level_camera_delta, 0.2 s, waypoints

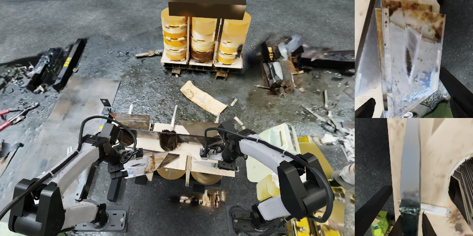R 169 850 316, -18 98 -1, 15 4 99, 22. L -250 826 311, 20 98 7, 23 2 -97, 92. Camera 889, -2 83 56, 100 3 0

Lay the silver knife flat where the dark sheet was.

R514499498503500501489 L501503498499502501500
